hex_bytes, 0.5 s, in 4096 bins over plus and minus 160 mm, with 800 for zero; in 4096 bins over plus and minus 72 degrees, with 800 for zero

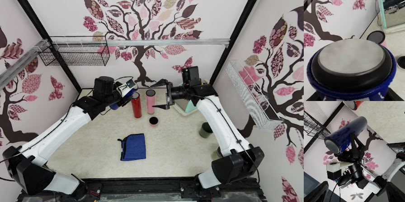R 10 434 394, -93 34 15, 10 63 -77, 90. L -136 489 474, 39 48 78, 59 52 -62, 66. Camera 798, 0 77 64, 100 0 0

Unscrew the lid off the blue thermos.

8048077FC80080080000AA14943687772778A16B88
